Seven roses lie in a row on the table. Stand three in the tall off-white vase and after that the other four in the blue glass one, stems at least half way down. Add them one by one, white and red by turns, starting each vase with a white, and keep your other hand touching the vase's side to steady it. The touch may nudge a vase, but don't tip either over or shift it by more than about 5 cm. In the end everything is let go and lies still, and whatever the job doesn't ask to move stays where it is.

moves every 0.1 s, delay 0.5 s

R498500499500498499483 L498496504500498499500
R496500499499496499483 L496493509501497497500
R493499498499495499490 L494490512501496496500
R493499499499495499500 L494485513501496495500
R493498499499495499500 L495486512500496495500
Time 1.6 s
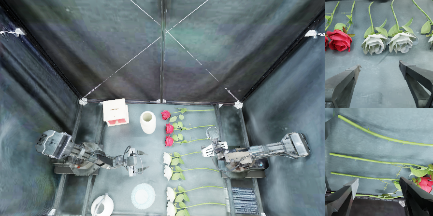C564 R573759315481586548406498467061 L485762290589544515513507401061

R491497499499495499500 L495487512500496496500
R490497499499495500500 L495486513500495495500
R490497498499495500500 L494485514501495495500
R490496498499495500500 L494485514501495495500
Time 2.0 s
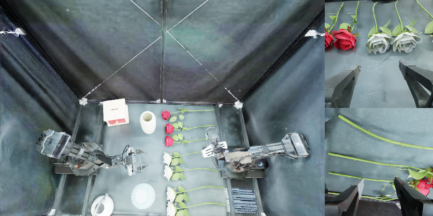C564 R573760315481587546407500462045 L483760293589542519517508402061

R489496499499495500500 L495485514500495495500
R489496499499495500500 L494486514500495495500
R489496498499494500500 L494487514501495495500
R490497498499495500500 L494487513501496495500
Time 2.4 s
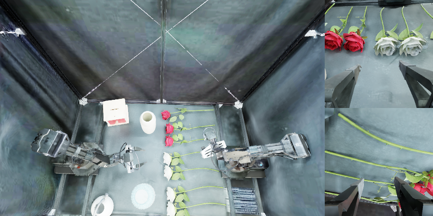C564 R571760314480587544410501457045 L482757297590538523521508403061

R490496499498495500500 L494488513501496495500
R490496499498495500500 L494488514501495495500
R489496499499495500500 L494487514501495495500
R489496499499495500500 L494488514501495495500
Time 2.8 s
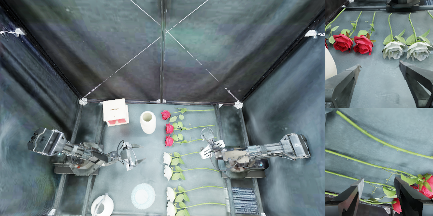C564 R569760314479588542413503451045 L479753301590534528527508404061

R489496499499494500500 L494488516500495495500
R489496499499495500500 L494488515501495495500
R489496499499495500500 L494488515501496495500
R490496498499495500500 L494489513501496495500
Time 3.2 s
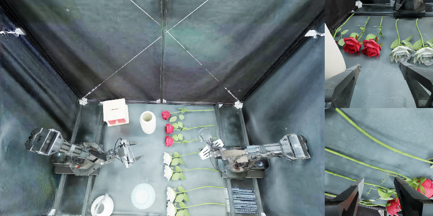C564 R567760313478589539416504445045 L477750306590529533532508406061

R490495499499495500500 L494490514500496495500
R490495499499495500500 L495489514500495495500
R489496499498495500500 L495489515500495495500
R488495499498495501500 L494490515501496495500
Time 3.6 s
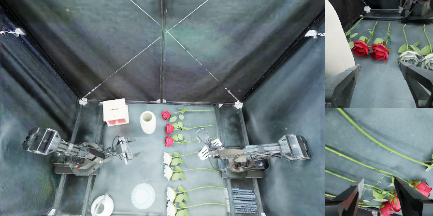C564 R565761312478590537420505440045 L475747311589525538538508408061

R489496499499495501500 L494490515501496495500
R489495499499495501500 L494490514501496495500
R488495498499495500500 L495490514500495495500
R489495499499495500500 L495491514500495495500
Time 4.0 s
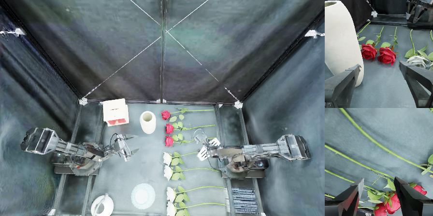C564 R564761312478591535425507434045 L473744316588520543543507410061

R489495499499495501500 L495491514500496495500
R489495499498495501500 L494492515500496495500
R488495499498495501500 L495491515501496495500
R488495499499495501500 L495491515501496495500
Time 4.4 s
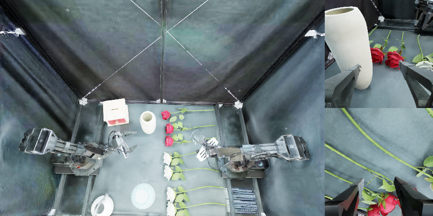C564 R561761311478592532430508429045 L471741321586515549548506413061

R489496499499495500500 L495492515501496495500
R489495498499495500500 L494492516501495495500
R488495499499495501500 L494493515501495496500
R489495499498495501500 L495496514500496497500
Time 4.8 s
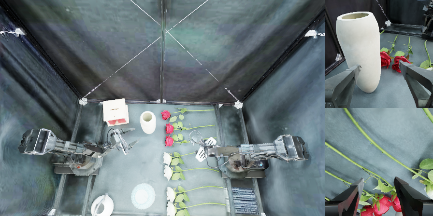C564 R560761311478593529435508425045 L469739326584511553553505415061

R485496498498491500500 L498496509500498497500
R481496497497487498500 L499498504
R481495496497488499500
R481495497497488499500
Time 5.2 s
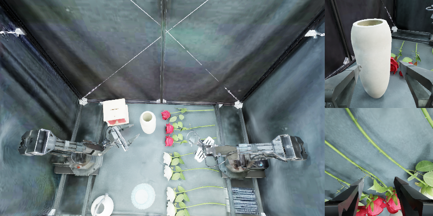C564 R558761310478594527440509420045 L467736332582506558557503418061

R479495496497486498500
R480494497497488498500 L502501499
R480494497497488498500
R480495496497487498500
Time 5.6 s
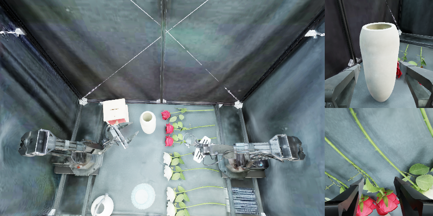C564 R554762309479595521451509413045 L466734335580503560560502420061

R481495496497488499500
R481495496497487498500
R479494497497486498500
R480494497497488499500
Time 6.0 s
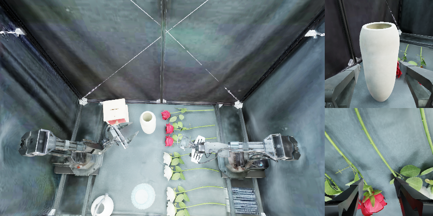C564 R549762307481597515467508406045 L466735335580503560560502420061

R481497497497490499500
R481499496497491499500
R480500497497491500500
R481501497497491500500
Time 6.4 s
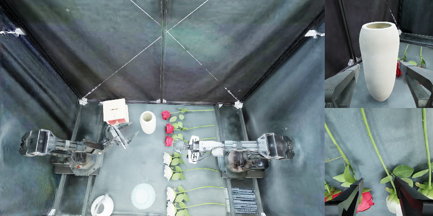C564 R544763305486599508488506401045 L466735334580503560560502420061

R484498498498494501500
R486499498499496502500
R487500498499497502500
R486500497499497502500
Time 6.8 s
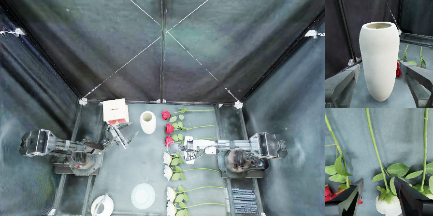C564 R539764304489599504500504400045 L466735334580504560560501420061

R485499498499497503500
R486499497499497503500
R486498497499497503500
R487498497499497503500
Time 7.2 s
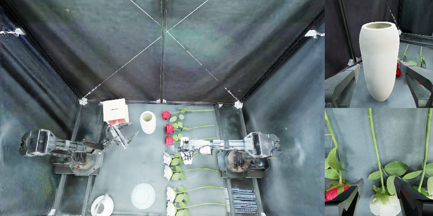C564 R536767303492600501508502400045 L466735334580504560560502420061

R487498496499497503500
R488497496499497503500
R488497496499498503500
R488496496499498503500
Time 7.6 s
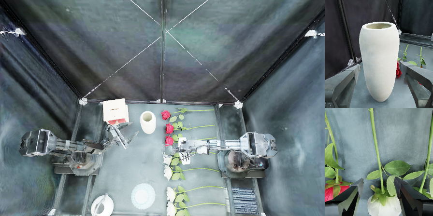C564 R534769303493600501510501401045 L466735334580503560560501420061

R488496496499497503500
R488496496499497503500
R488496496499497503500
R489496496499498503500
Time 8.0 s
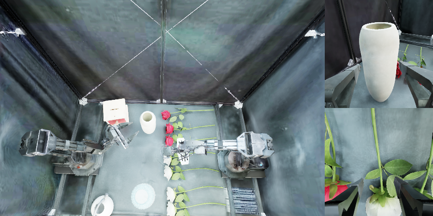C564 R533771303494600500513501401045 L466735335580503560560501420061

R488496496500498504500
R488496496499498503500
R488496496499497503500
R489495497499498503500
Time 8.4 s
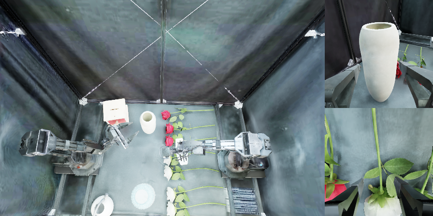C564 R531772302495600499515500401045 L466735335580503560560501420061

R491493497500499504500
R492492497500499504500
R493492497500499504500
R492491497499499504500
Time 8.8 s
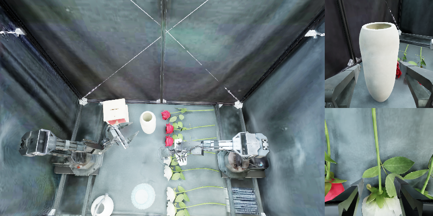C564 R530774302495600499516500401045 L466735334580503560560501420061

R493492498499499503500
R494492499500500503500
R495493499
R496495499
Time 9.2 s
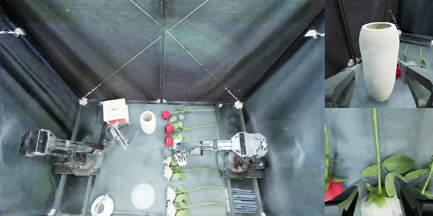C564 R529774301495600499517500402045 L466735334580503560560501420061

R498497499
hold
hold
hold
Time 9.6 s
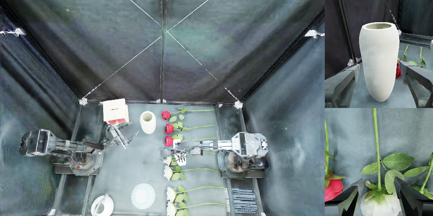C564 R528773301494600498518500402045 L466735334580503560560501420061

hold
hold
hold
hold
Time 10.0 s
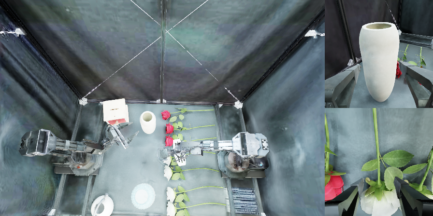C564 R527772301492600499518500402045 L466735334580503560560501420061

R502501501
hold
L509500505
L516501508
L517500510
L515500510
L513499508
L508499506
L506499505
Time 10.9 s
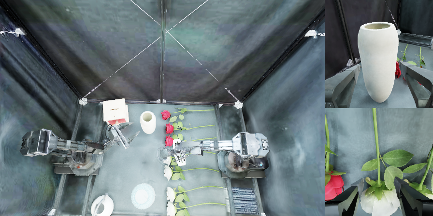C564 R527772301492600499518500402045 L468735335580504559559501420061

L506498505
L506499507
L505498506
L505499506
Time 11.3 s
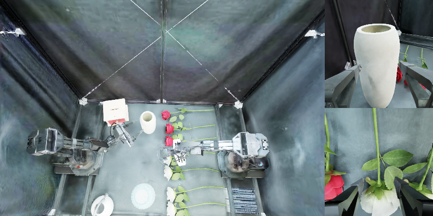C564 R527772301492600499518500402045 L473735338580504560560502420061

L505499505
L504498504
L501499503
L500498502
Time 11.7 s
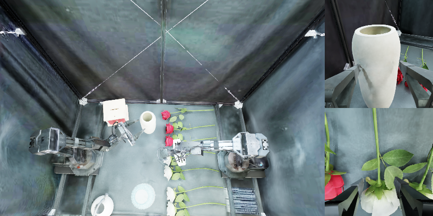C564 R527772301492600499518500402045 L475735339580504559559502420061

L500498502
L500499502
L500498502
hold
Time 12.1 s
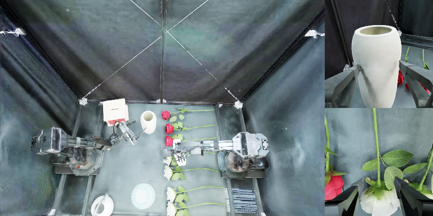C564 R527772301492600499518500402045 L477735340580504559559502420061

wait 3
R500507499
R499512500
R501517499
R502520499
R501518500
R502513500500500499483
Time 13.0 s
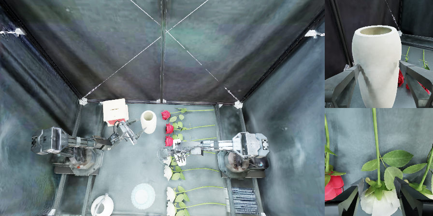C564 R527772301492600499518500402045 L477735341580504560560501420061

R501507500500500499483
R502505499500500499490
R501505499
R501504499
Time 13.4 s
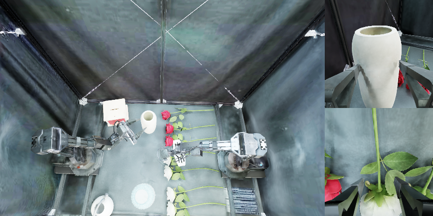C564 R527776301491600499517500402045 L477735341580504560560501420061

R501504499
R501503500
R501502499499500499472
R501501500500500500472
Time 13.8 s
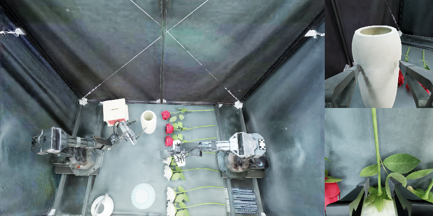C564 R527778301491600499517500402028 L477735341580504560560501420061

R500501500500500500486
R501501500
hold
hold
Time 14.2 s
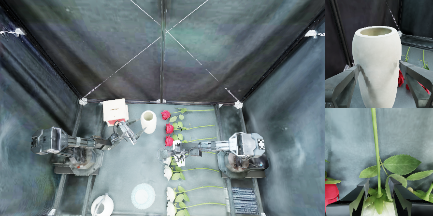C564 R527779301492600499517500402014 L477735341580503560560501420061

R492488499
R486477499
R480456499
R478440501500500504498
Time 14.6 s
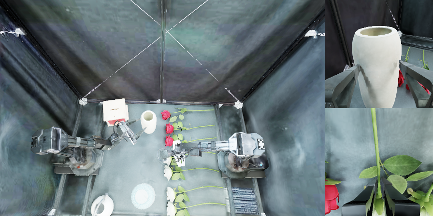C564 R528779301492600499517500402003 L477735341580503560560501420061

R476430507500501511498
R474428511500502516498
R474429517500503521498
R474430522499504524498
R474430523500504526498
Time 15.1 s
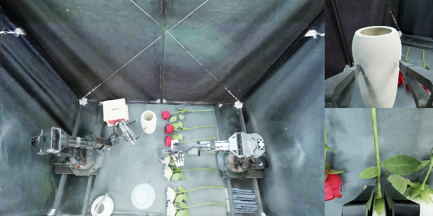C564 R524772300494600498518499402003 L477735341580503560560501420061

R474431523500504526498
R475434521500503526498
R477437520499504526498
R478438520499504526498
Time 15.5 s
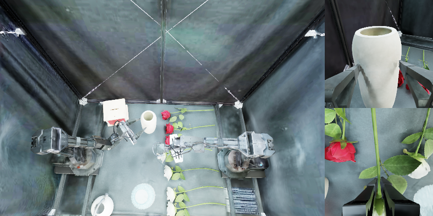C564 R516748304475597498517502401003 L477735341580503560560501420061

R478438520500504526498
R478436521500504526498
R478434521500504527498
R479433521500504527498
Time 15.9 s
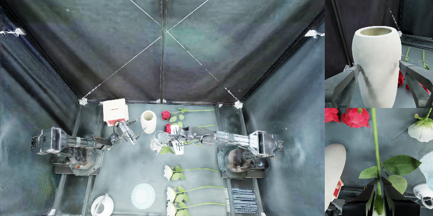C564 R509731309452588498513505401003 L477735341580503560560501420061

R480432521499504527498
R487450515500504519498
R495470509500503510498
R498481503500501505498
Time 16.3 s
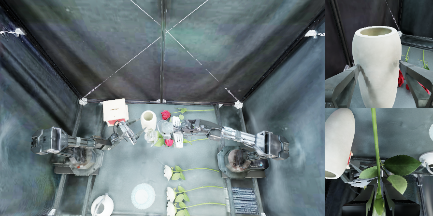C564 R502713315429571499508506401003 L477735341580504560560501420061

R500484503500501504498
R500485503500501504498
R500487503500501503498
R501489504
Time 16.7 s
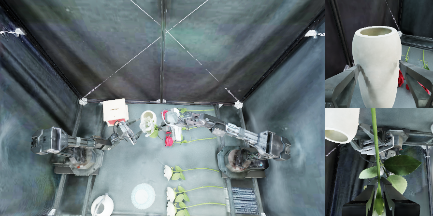C564 R497697320415552501503507400003 L477735341580504560560501420061

R500493502
R500497501
hold
hold
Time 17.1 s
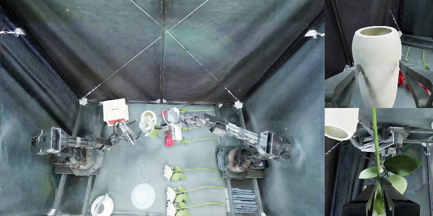C564 R496695321414551501503506400003 L477735341580504560560501420061

hold
hold
hold
R492481509500500504498
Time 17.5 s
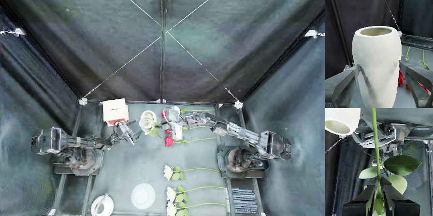C564 R496694321413550502502507400003 L477735341580503560560501420061

R484460517501500508498
R478450525501500510498
R475450526500500510498
R474450525500500510498
R475449524500499510498
R475449525500499510498
R475450525500499510498
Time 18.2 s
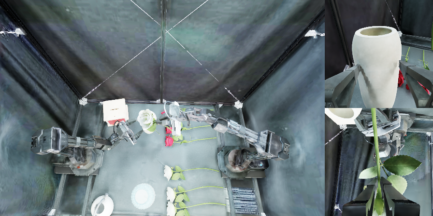C564 R494683325410543502502508400003 L477735341580503560560501420061

R480468521500500508498
R485484516500500507498
R486496513499500506498
R487497514499500506498
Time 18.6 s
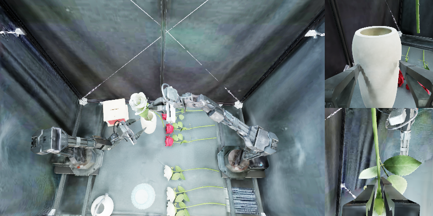C564 R485663333405530502501509400002 L477735341580503560560501420061

R488497514499500506498
R488497515500500506498
R488497514500500506498
R490505509500500504498
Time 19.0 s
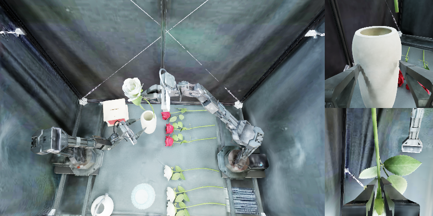C564 R479651340402520502500510400002 L477735341580503560560501420061

R492514505499500501498
R493520502
R494521499
R495520497498500498499
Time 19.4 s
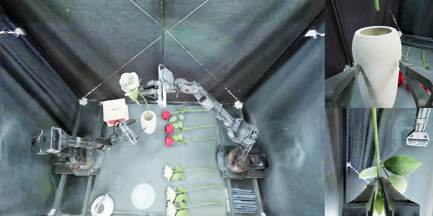C564 R475649345401512502500510401002 L477735341580503560560501420061

R497516495
R497515494
R498510492
R499509492499499499499
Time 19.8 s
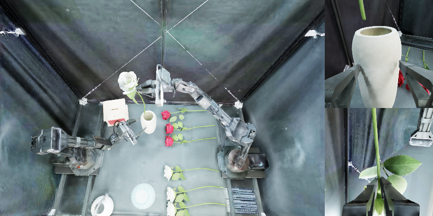C564 R473653347401511502499510400002 L477735341580503560560501420061

R499511491
R499515491
R499515492
R499515491
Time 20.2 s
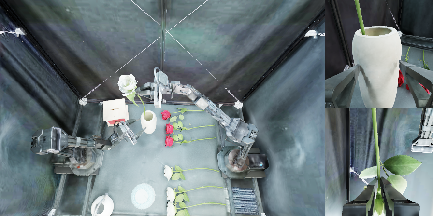C564 R471660348401512503498509400002 L477735341580503560560501420061

R500514492499499499499
R499515491
R500510491
R500510491
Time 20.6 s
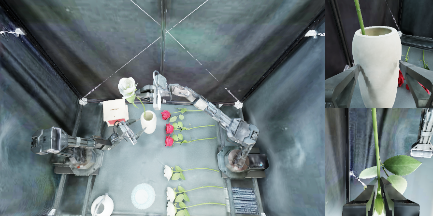C564 R471665348401513503498508400002 L477735341580503560560501420061

R499512491
R500514492
R500515491
R500516491499499499499
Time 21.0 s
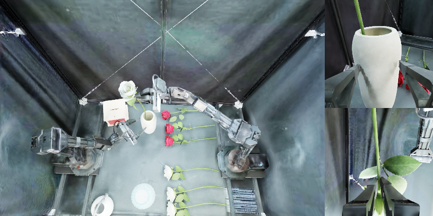C564 R471670348401514503499508400002 L477735341580503560560501420061

R500515491
R500515490
R500512490
R501512492
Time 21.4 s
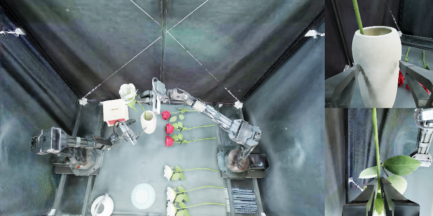C564 R470675348401514502499508400002 L477735341580503560560501420061

R501512492
R502514492
R502515492
R502516492498499500499
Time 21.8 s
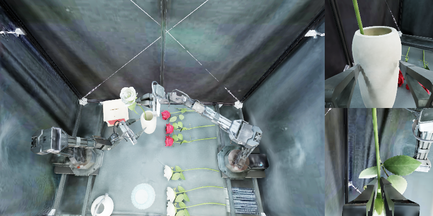C564 R470682347401515502499508400002 L477735341580503560560501420061

R501516492
R502515493
R502511493
R503512494
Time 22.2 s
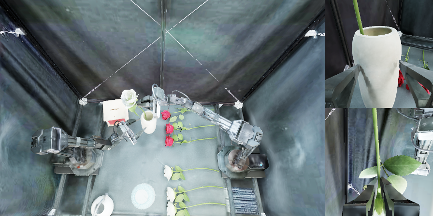C564 R470686347401515502499508400002 L477735341580503560560501420061

R503513494
R504516495
R504516495
R504516496
